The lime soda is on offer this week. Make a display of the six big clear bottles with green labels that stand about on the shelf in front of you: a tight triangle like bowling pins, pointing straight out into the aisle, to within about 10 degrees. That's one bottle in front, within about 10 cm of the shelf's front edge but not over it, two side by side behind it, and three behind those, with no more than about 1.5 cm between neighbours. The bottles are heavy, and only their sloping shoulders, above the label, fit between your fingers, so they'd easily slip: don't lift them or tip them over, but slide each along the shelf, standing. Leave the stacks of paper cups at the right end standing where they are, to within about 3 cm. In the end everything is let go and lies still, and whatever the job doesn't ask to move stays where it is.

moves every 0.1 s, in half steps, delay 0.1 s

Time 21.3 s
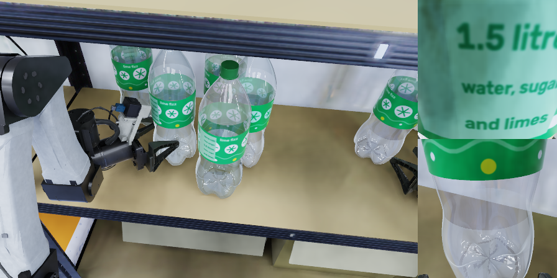C546 R615626360456506590590503543076 L482621368584509554554498416085

L568500463500540494500
L566500465498538496500
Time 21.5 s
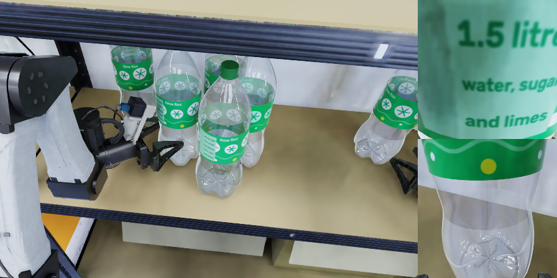C546 R615626360456506590590503543076 L485621368586508551551498414085

L564500465498538496500
L562500465500536496500
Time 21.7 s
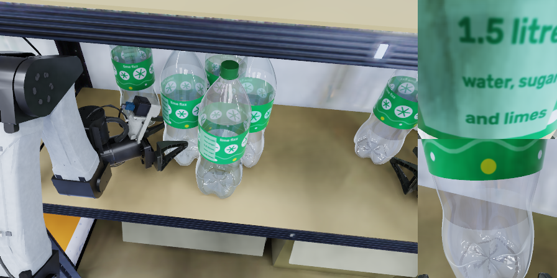C546 R615626360456506590590503543076 L488621368588508548548498412085

L552500466500532496500
L550500466498530496500
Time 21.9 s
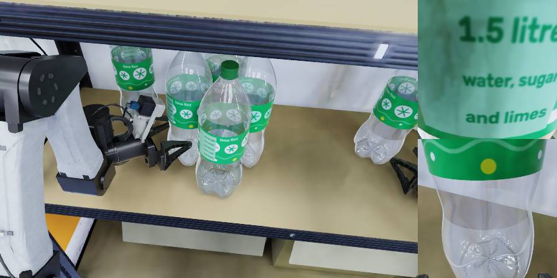C546 R615626360456506590590503543076 L490621368589507545545498411085

L548500468498530496500
L550500470500530496500
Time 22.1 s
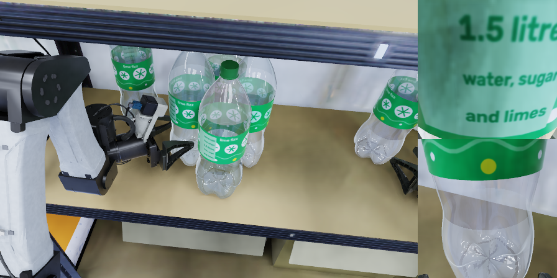C546 R615626360456506590590503543076 L491621368590507543543498410085

L550500470500528496500
L548502470498528496500
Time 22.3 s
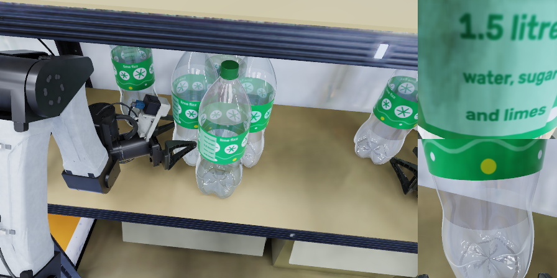C546 R615626360456506590590503543076 L493621368591506541541498409085

L546502471498526496500
L540500471498524496500
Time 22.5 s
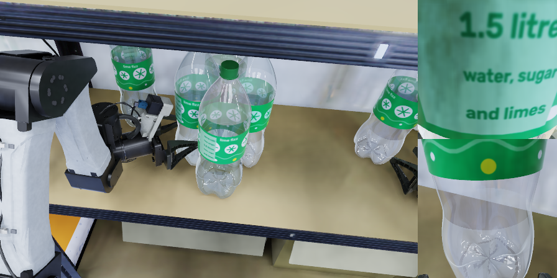C546 R615626360456506590590503543076 L494621369592506540540498408085

L534500471498522498500
L532502470498522498500
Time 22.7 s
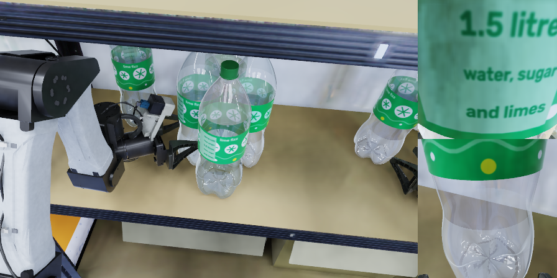C546 R615626360456506590590503543076 L495621369592505539539498408085

L532500470498522498500
L532502470498522498500
L530500470498522498500
L530502470498522498500
L530500470498522498500
R489514519498500498500 L515500485500510498514
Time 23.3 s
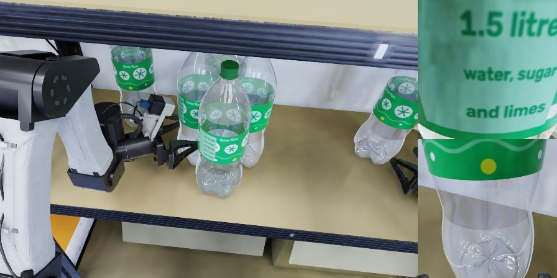C546 R615626360456506590590503543076 L495621369592505539539498408085

R479528536494500496500 L500498500500500500508
R475528544494498494500 L500500500500500500505
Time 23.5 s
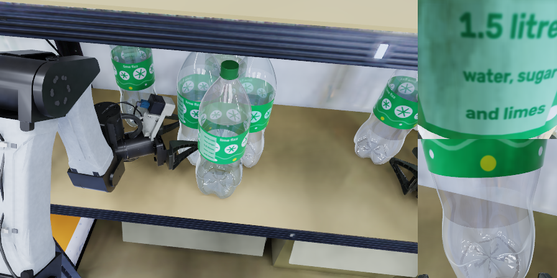C546 R614628360456507590590505543076 L495621369592505539539498408089

R477514546499498488500
R485502539505498488500 L477502494
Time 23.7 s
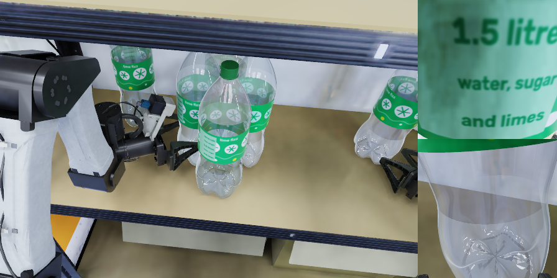C546 R611631364456510589590507544076 L495621369592505539539498408091

R488500533505500490500 L455502487498500502500
R482498525504496494500 L439514466496494506500
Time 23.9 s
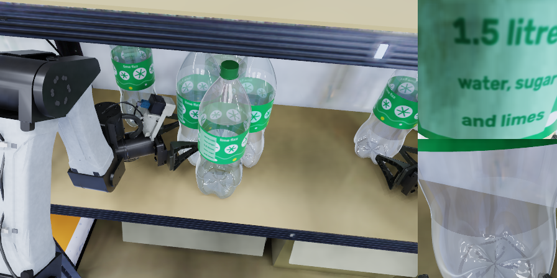C546 R611631366456511589590505544076 L495621369592506539539497408091

R474494522506490494500 L432524447495488510500
R469492518506486496500 L446516444501490510500
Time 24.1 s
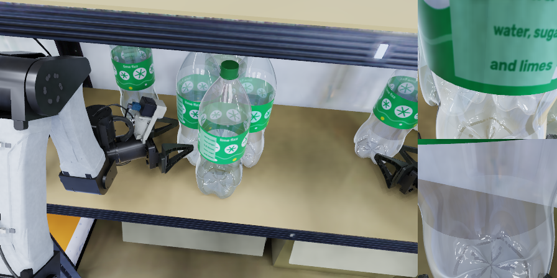C546 R611632367458511590591505542076 L489624367590509542543494410091

R453488513508476495500 L450520445501484514500
R439484510510468497500 L448526444501478516500
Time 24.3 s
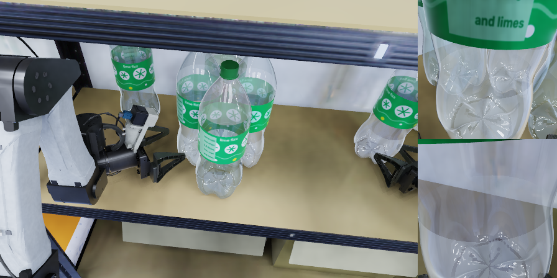C546 R611632367458512590591504542077 L485626362588512545546493412091

R430482507510464497500 L452524451503476516500
R422482510510462497500 L439518466503474514500
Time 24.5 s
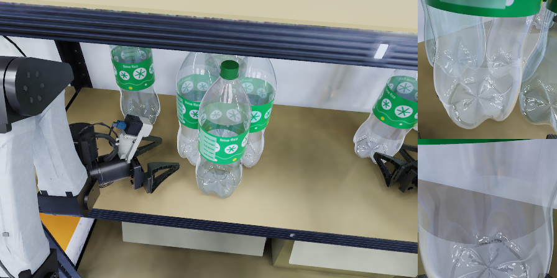C546 R611632368457511590590504542077 L481629357585516549551492414091

R415484510510460499500 L424512477503470512500
R411484510510460499500 L418508480503472512500
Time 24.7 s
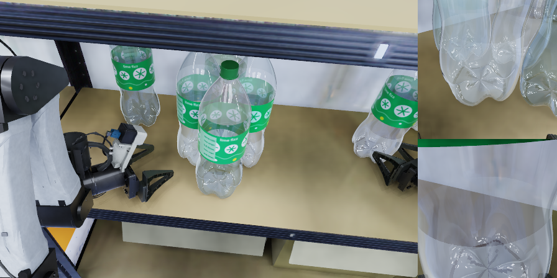C546 R610631369456511589590503544077 L477631354581520555557493418091

R403486511508458499500 L422498502506478506500
R397486513506456502500 L425490519512486501500
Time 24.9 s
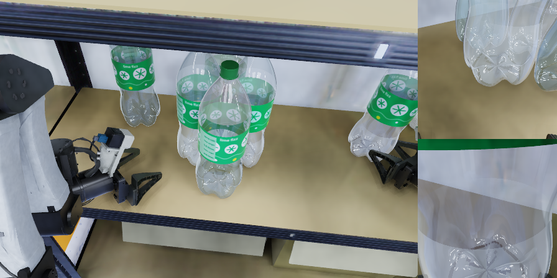C546 R608631370454511588589502546077 L470632354575522562565493424091

R393486514506454502500 L426486529512492495500
R402486509506458502500 L453488519510500495500
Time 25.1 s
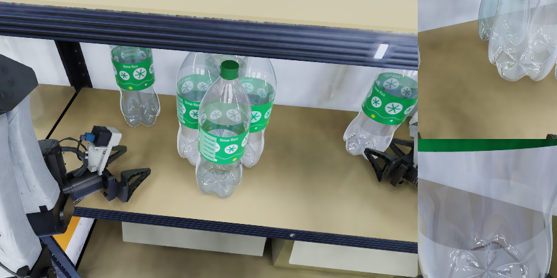C546 R605631372452511587587502548077 L462631357570520568570495429091

R402488505506458502500 L466492527508504493500
R402488505506458502500 L471496540507506491500
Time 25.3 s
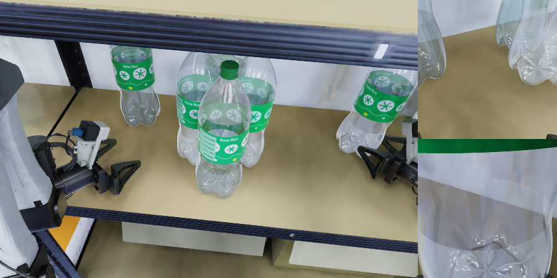C546 R602631373449511585586502552078 L458630360569517570572497430091

R396488505506456502500 L460496557507504491500
R402488503506458502500 L471496538503504492500
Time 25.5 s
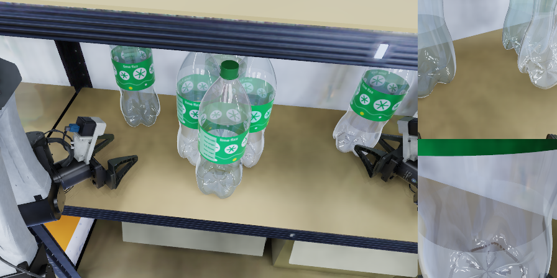C546 R600631375447511584584502554078 L455630365569515571572498430091

R398488501506458502500 L481496541503504492500
R398490499506458502500 L486502553501504490500
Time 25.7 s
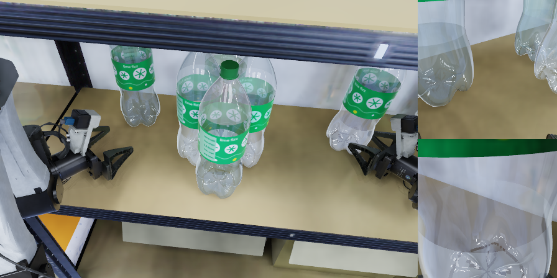C546 R596631376444511582583502556078 L452629370569512571572499430091

R394490500506456502500 L483502569503502490500
R402490497506458504500 L489500549503502492500
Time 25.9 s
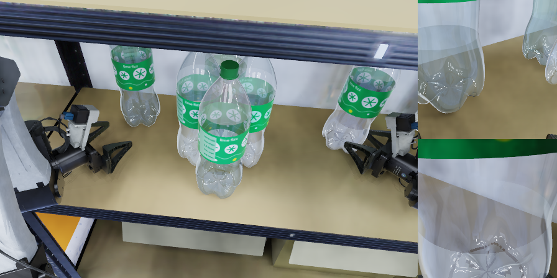C546 R594631377442511580581502559078 L450629375569510572572499431091

R397490495506458504500 L491496549500502494500
R393490494504456504500 L492492559498502494500
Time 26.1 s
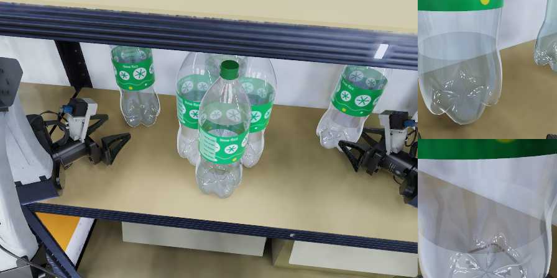C546 R590631378439511579579501561078 L449629380569507572572499431091

R389490494504456504500 L493486569
R375490495504452504500 L499494542
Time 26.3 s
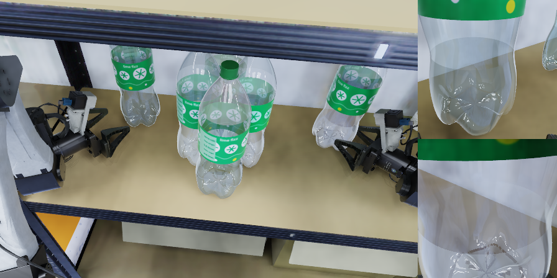C546 R588630379437511577577501563078 L448627386569506572572498431091

R365490494504450504500 L501504516
R361492492504450504500 L504512502
